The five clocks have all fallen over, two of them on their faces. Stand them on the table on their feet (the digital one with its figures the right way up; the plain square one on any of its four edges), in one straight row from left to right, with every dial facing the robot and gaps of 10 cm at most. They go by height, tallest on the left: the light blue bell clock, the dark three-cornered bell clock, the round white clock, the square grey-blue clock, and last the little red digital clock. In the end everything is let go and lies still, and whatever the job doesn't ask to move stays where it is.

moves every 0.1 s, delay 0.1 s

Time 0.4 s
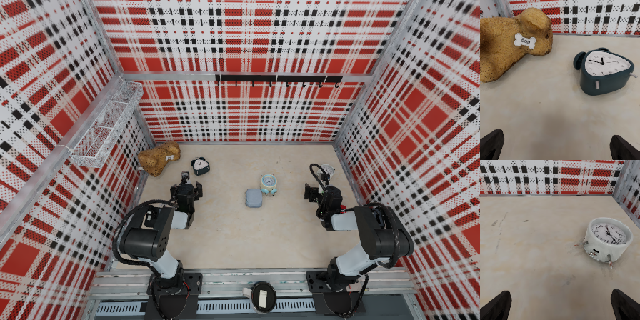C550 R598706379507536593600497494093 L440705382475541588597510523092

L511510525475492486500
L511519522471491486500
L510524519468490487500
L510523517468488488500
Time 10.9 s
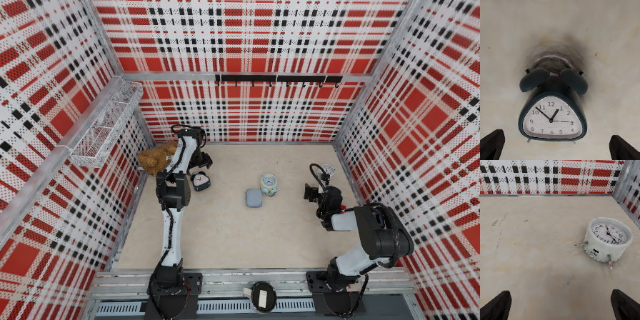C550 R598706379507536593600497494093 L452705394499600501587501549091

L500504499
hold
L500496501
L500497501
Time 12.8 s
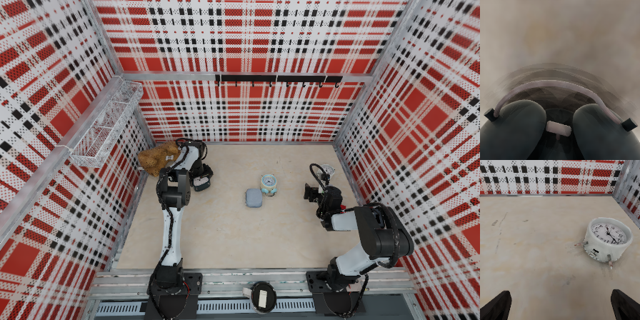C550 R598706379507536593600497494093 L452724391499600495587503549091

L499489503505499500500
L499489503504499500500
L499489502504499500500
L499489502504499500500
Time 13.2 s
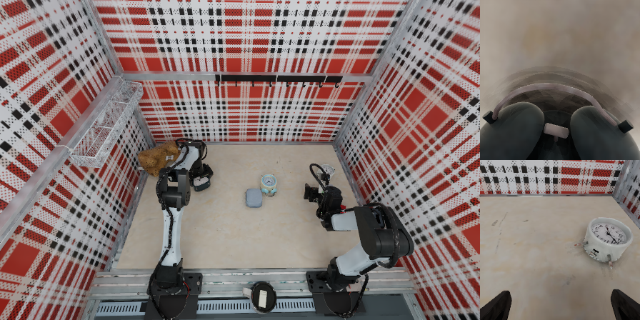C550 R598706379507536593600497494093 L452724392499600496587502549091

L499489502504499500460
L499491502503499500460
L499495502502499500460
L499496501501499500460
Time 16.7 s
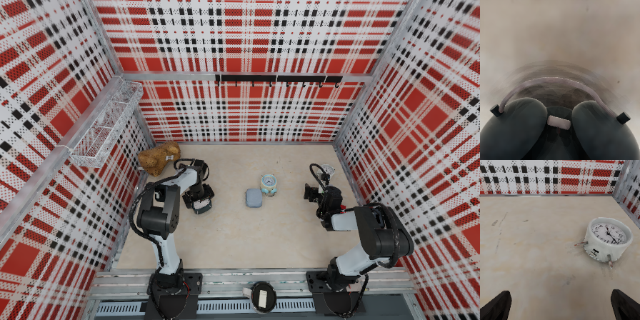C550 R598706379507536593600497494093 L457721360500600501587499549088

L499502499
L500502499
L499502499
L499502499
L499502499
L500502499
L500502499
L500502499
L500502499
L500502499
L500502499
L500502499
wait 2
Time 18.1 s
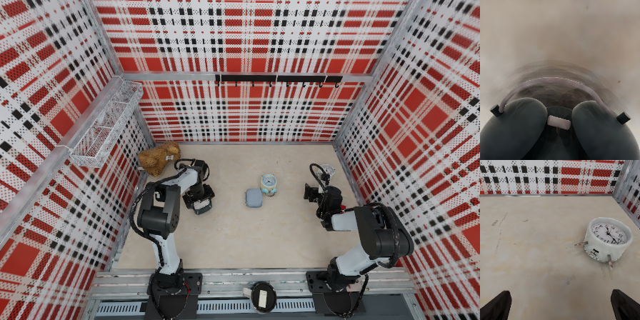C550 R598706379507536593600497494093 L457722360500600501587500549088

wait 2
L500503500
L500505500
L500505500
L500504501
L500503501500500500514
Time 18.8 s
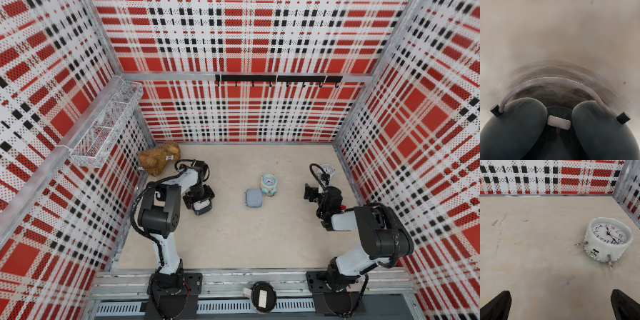C550 R598706379507536593600497494093 L457723359500600500587500549088

L500503501500500500505
L500503501
L500502501
L500502501
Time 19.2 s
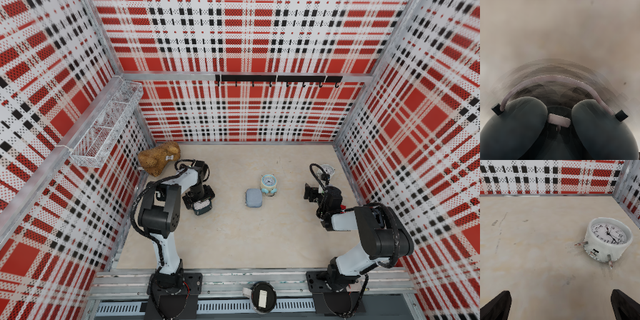C550 R598706379507536593600497494093 L457723359500600500587501549091

hold
L499497496498500500500
L499493492496500501500
L499481492496500501500
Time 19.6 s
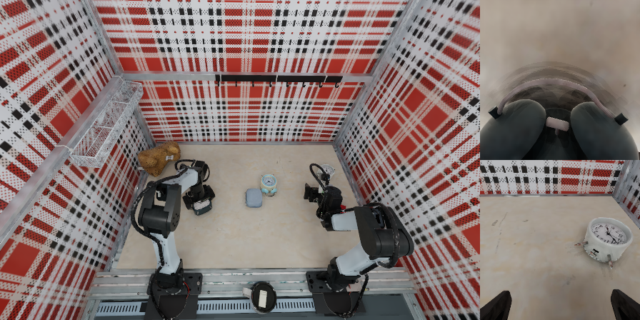C550 R598706379507536593600497494093 L457723359499600499587501549091

L499470494
L500460500500500500500
L500454504503500500500
L500457504504500499500
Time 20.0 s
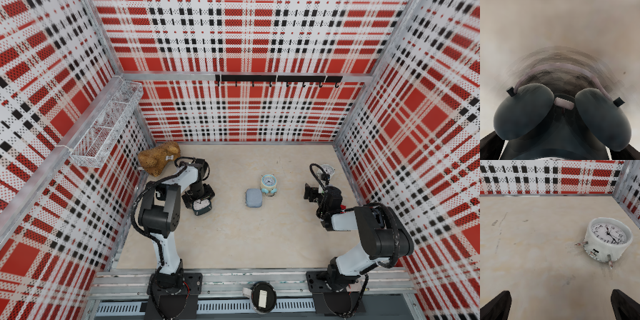C550 R598706379507536593600497494093 L457717359499600496587503549091

L500463503504500499500
L500473500503500500500
L500481499
L500483500
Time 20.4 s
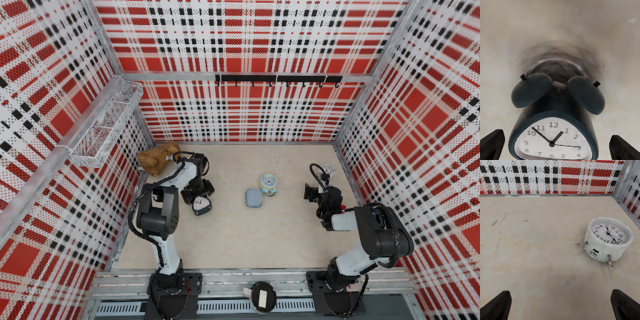C550 R598706379507536593600497494093 L457712359499600497587503549091

L500483501503500499500
L500483502504500499500
L500483503504500499500
L501485503504500499500
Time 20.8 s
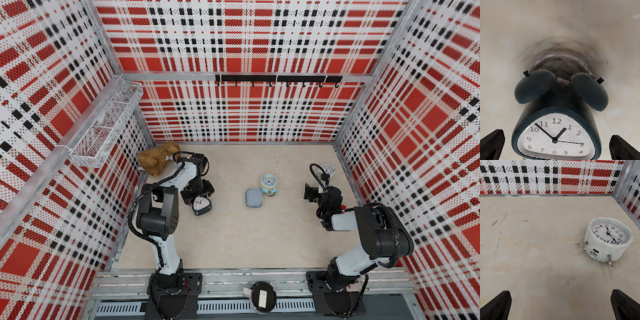C550 R598706379507536593600497494093 L457710359499600498587502549091

L500490503
L500497500
hold
hold
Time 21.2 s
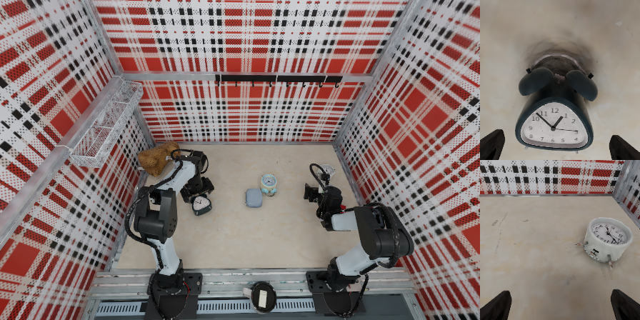C550 R598706379507536593600497494093 L457708360499600500587500549091

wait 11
L501499493492503497500
L501497488485505494500
L500494495481505491500
L497494504480504489500
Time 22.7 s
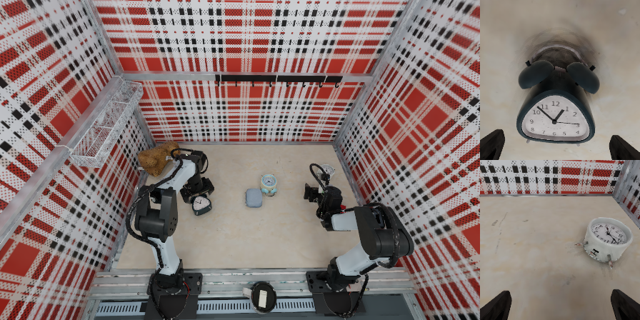C550 R598706379507536593600497494093 L457706359503600492588501547091

L495496506482503489500
L496497503484503490500
L499498497488503492500
L500498497490502494500
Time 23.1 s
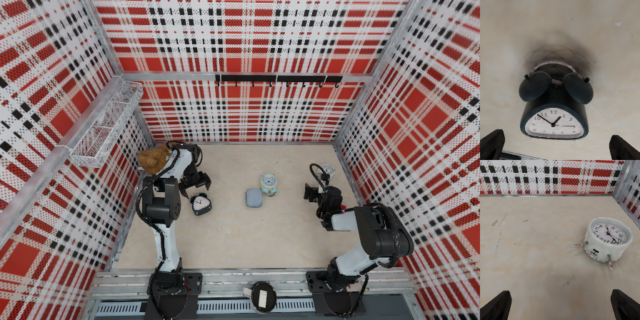C550 R598706379507536593600497494093 L455705364512597481589499546091

L501499495493502496500
L501500496494501497500
L500501495495501498500
L500502497496501498500
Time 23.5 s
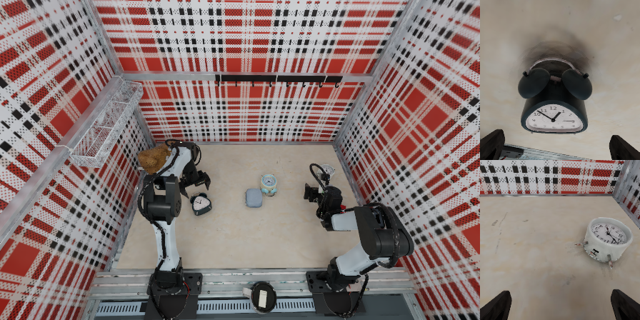C550 R598706379507536593600497494093 L455705363514596478589498545091

L500502498496501499500
L500502498496500499500
L500502498497500499500
L499501498
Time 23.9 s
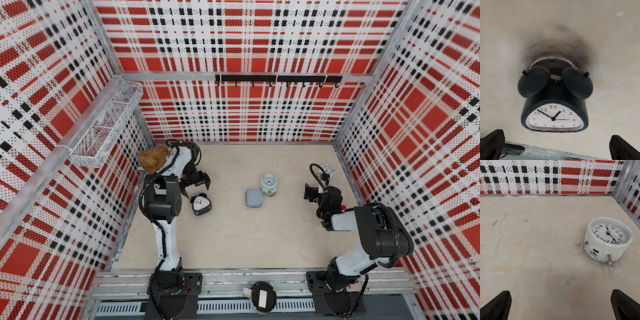C550 R598706379507536593600497494093 L455705363514596475589498545091

hold
hold
hold
hold
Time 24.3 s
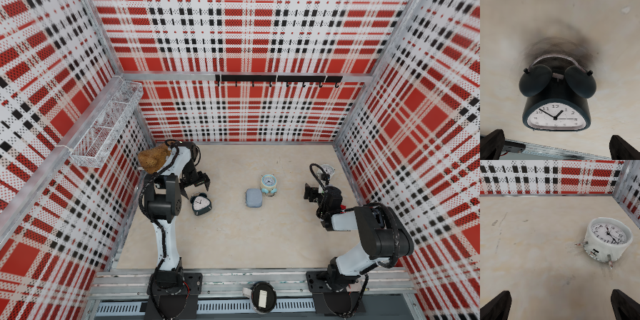C550 R598706379507536593600497494093 L455705363515595474589498545091

hold
L501505501
L501510502
L503520500499500500500
L504529499498500500500
L505535494
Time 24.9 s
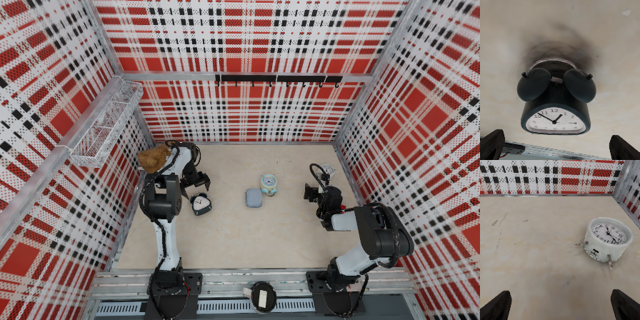C550 R598706379507536593600497494093 L455708362515595473589499545091

L505536491497500500500
L505529492
L505523494500500501500
L505517496
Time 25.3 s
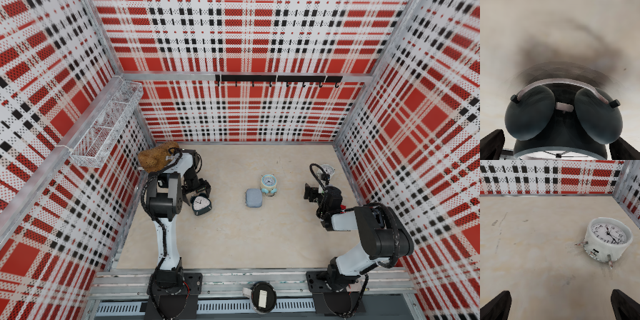C550 R598706379507536593600497494093 L455717359515594469589500545091

L505513497
L504508498
L503506499
L502504498
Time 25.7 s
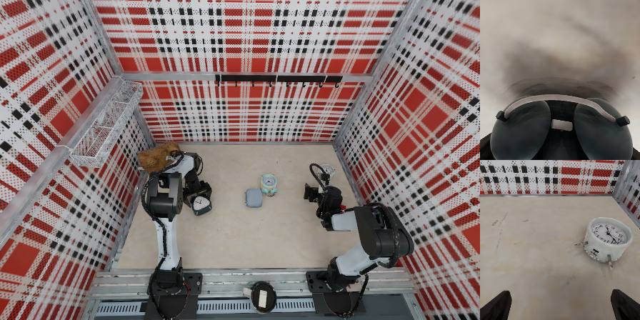C550 R598706379507536593600497494093 L456719359515594470590500545091

L502504498
L502504497
L502504497
L502503497499500501460
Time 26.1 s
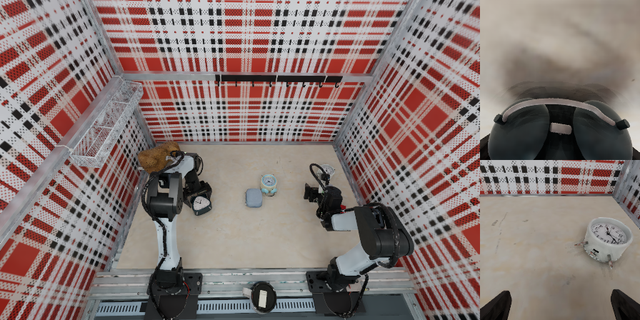C550 R598706379507536593600497494093 L456720358515594469589500545091

L501500499500500500460
L500500500500500500460
L500500500500500500460
L500500500500500501460
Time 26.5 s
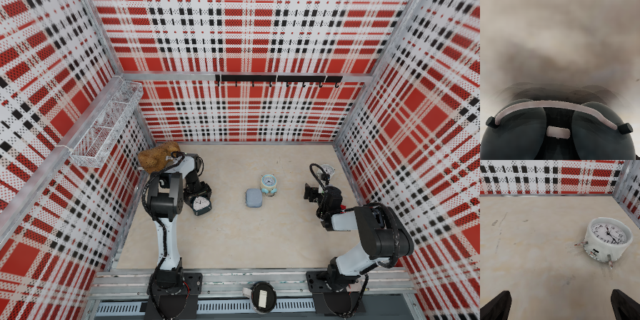C550 R598706379507536593600497494093 L457720358515594469589500545083

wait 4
L499494507504502500490
L498488514508503501490
L498478517519508502490
L498469520529512503490
L497461522538514504490
L497457524541515504490
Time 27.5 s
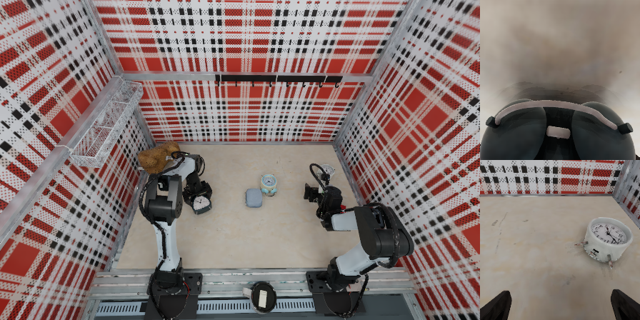C550 R598706379507536593600497494093 L457716359510598485592496538083

L496459530542515505490
L496463534542515506490
L496465539543514507490
L497463543545513508490
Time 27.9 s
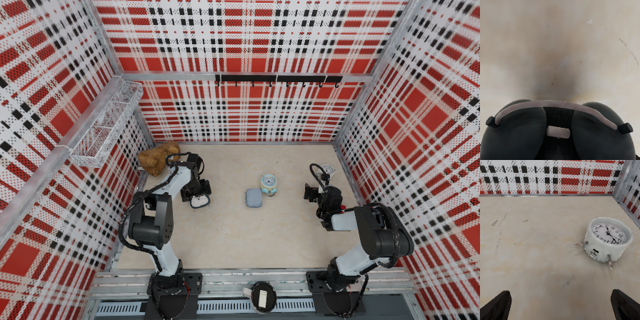C550 R598706379507536593600497494093 L456708362506598517597490524083

L497461547547512509490
L497458551549511509490
L497459550547509509490
L497459550546508508490
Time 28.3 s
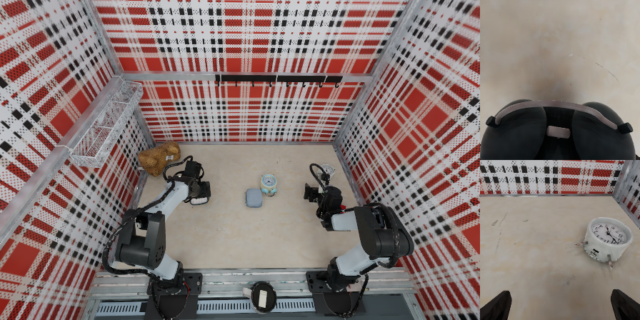C550 R598706379507536593600497494093 L455706367502588548599492511083

L498461547543506507490
L498461545541505506490
L498462541539503505490
L499462537537502505490
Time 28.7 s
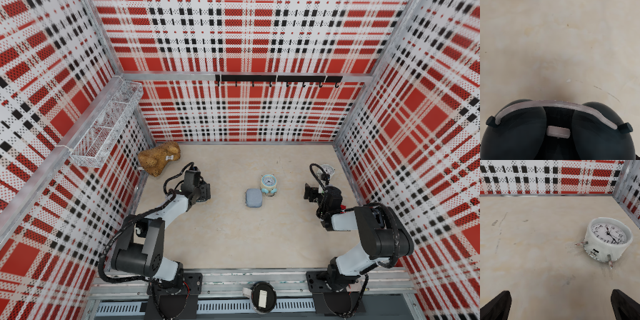C550 R598706379507536593600497494093 L455709372500575566600496504083

L499465533534502504490
L500467530531502503490
L499477526526501502490
L500487522521501502490
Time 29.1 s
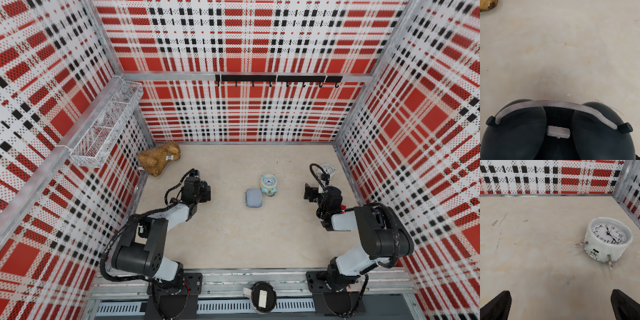C550 R598706379507536593600497494093 L454710374499563577600499502083

L500490520517500502490
L500490518514501502490
L498493514511501502490
L498495510508501502490
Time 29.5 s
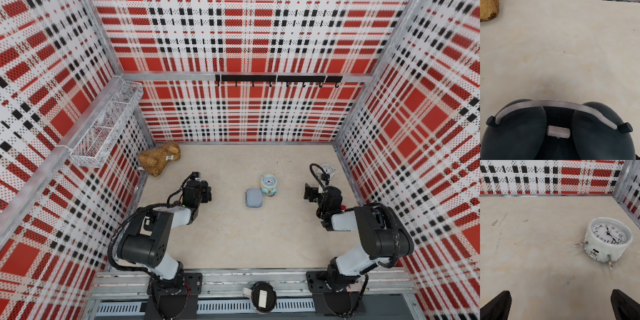C550 R598706379507536593600497494093 L455712377499556583600499502083

L497495508506501502490
L497495506504500502490
L497495505504500502490
L497495505504500502490
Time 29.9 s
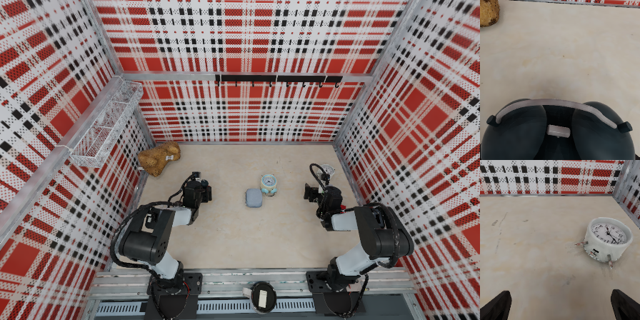C550 R598706379507536593600497494093 L455712377499555584600499502083

L497495505504500502490
L497495505504500502490
L497495505503500502490
L498495504503500501490
L499495503
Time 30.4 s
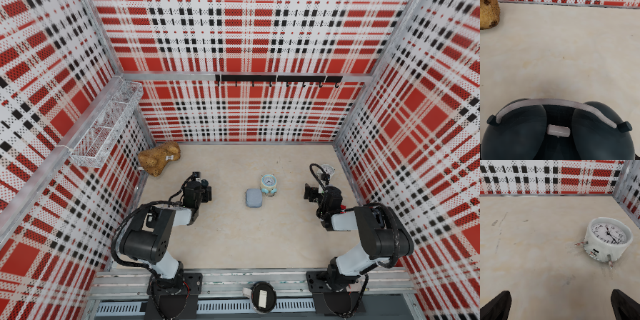C550 R598706379507536593600497494093 L455712378499554584600500501083

L499495503
L500495502
L500495502
L500496502
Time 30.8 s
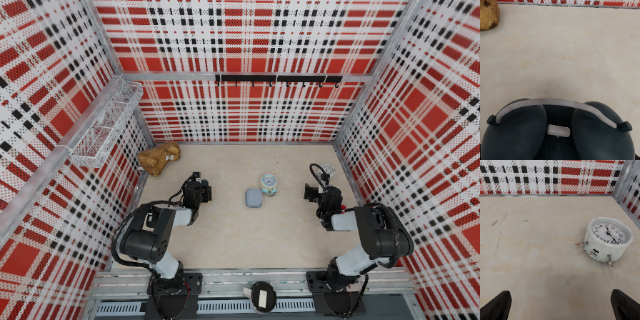C550 R598706379507536593600497494093 L455712378499553585600501501083

L500496502
L500496502
L500496502
L500496502
L500496502
L500496502
L500496502
L500497502
L500497502
L500497501
L500498501
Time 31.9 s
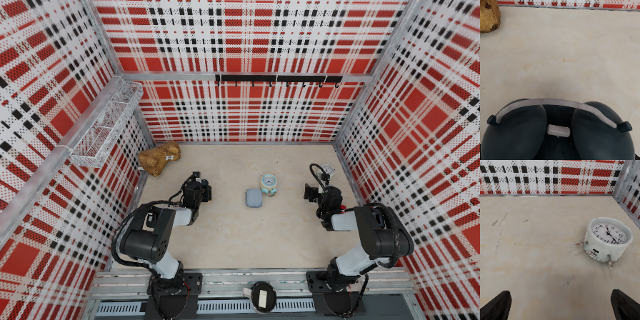C550 R598706379507536593600497494093 L455711378499552585600501501083

L500498501
L500501501
L500504501
L500504501
L500505500
L500505499499500500514
L500505498499500500510
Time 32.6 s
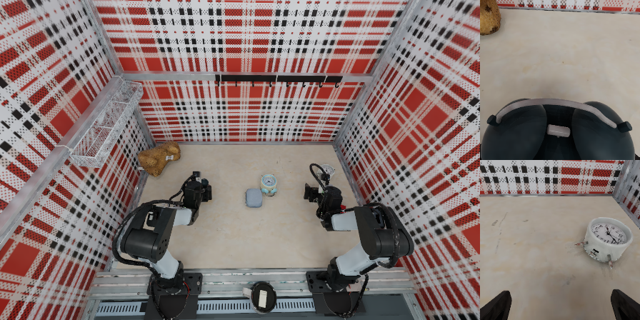C550 R598706379507536593600497494093 L455711379499551586600501501083

L499505498499500500509
L499509496497500501500
L499512494495500501500
L499512494495500501500
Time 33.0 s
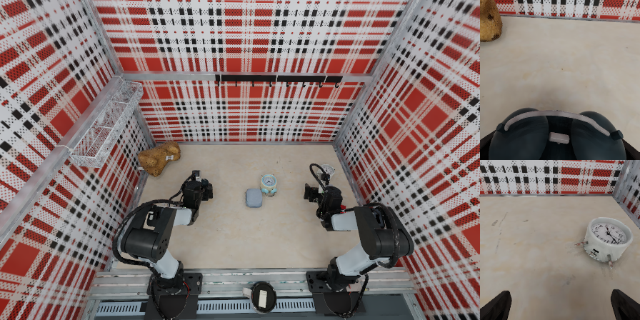C550 R598706379507536593600497494093 L455710380499549587600500501091

L498510491494500501500
L498509487493500502500
L498503481492500502500
L498494477493499501500
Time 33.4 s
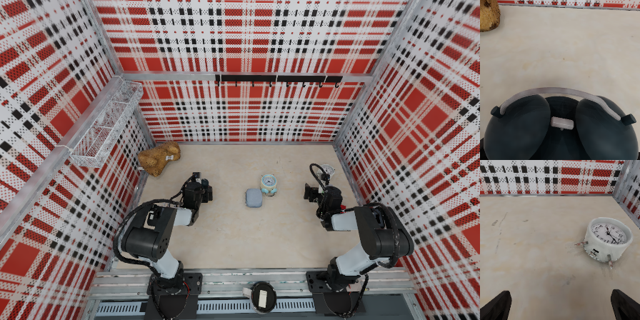C550 R598706379507536593600497494093 L455713377498554584600501501091

L499477473497500501500
L500467470
L502465471501500500500
L504467474501500499500
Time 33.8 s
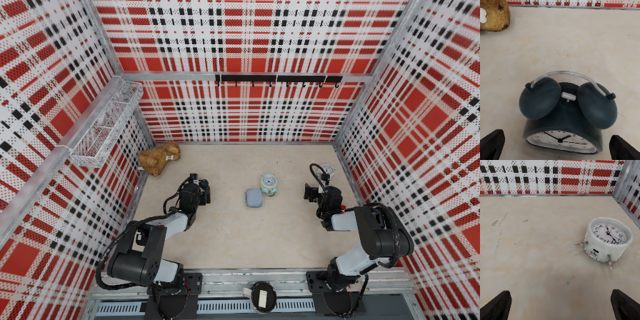C550 R598706379507536593600497494093 L454702370498552585600502501091

L500486476490502501500
L495501476480503503500
L489497488474503503500
L486483499474503501500
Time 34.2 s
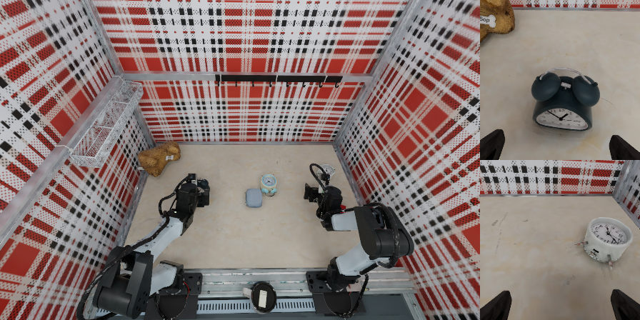C550 R598706379507536593600497494093 L452699364497562579600504500091

L483472509476502499500
L484472511475502498500
L486478509478502497500
L489481507481502497500
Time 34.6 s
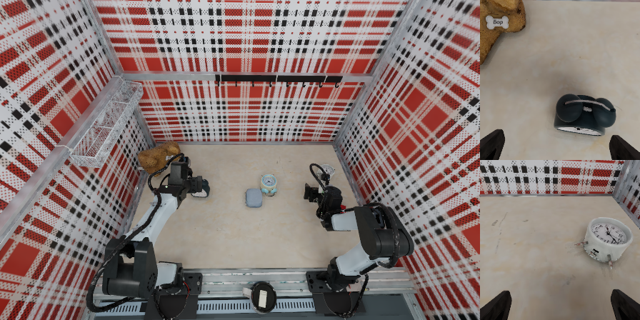C550 R598706379507536593600497494093 L444686374495574567600504503091

L494488501486502497500
L497490499489502497500
L501494495493503497500
L503495495496503498500
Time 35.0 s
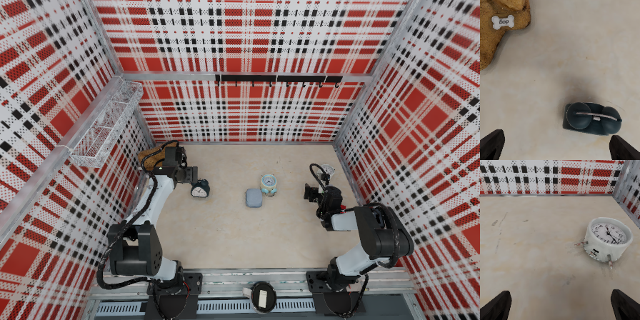C550 R598706379507536593600497494093 L441683376496581558600503503091

L504495495498502498500
L505494497
L504493498
L504493499
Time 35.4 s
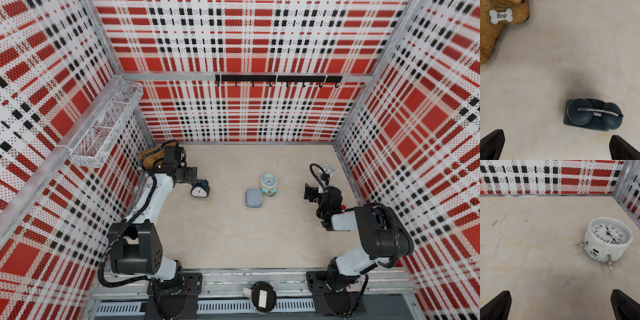C550 R598706379507536593600497494093 L441684375497582557600502502091

L504493500
L503493500
L502496500
L501497499
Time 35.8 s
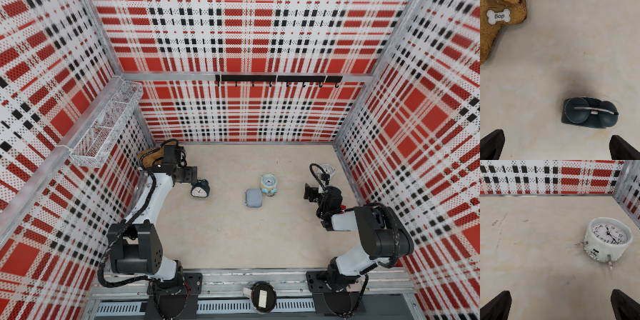C550 R598706379507536593600497494093 L442683375498582557600501501091

L501497500
L500497500
L500497501
L500498500
L500498500
L500498500
L499498500
L500498500
hold
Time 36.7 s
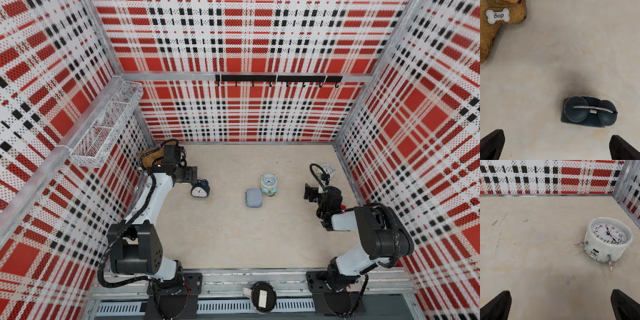C550 R598706379507536593600497494093 L442683375498582557600501501091

hold
hold
hold
R504512497491503503500
R507524494482506507500
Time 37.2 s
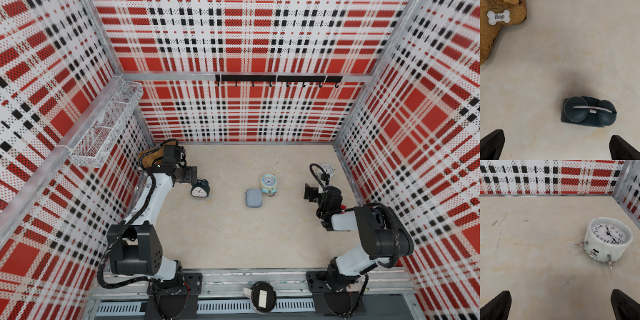C550 R598708378507540591600497494093 L442682375498582557600501501091

R512521500477510510500
R517510507476514513500
R521503511475517513500
R522505508473520514500
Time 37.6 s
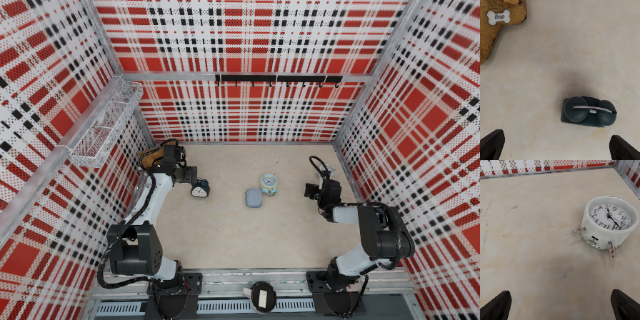C550 R602707385511557582598506482093 L442682375498582557600501501091

R523510504470522514500
R523518500466523514500
R523522498464524513500
R523520497464525512500
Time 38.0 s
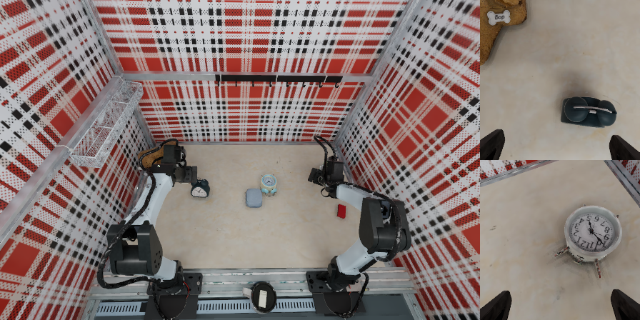C550 R608705392517573566593512464093 L442682375498582557600501501091

R522516497466525510500
R522513497468524508500
R520512497471522506500
R519510498474520505500
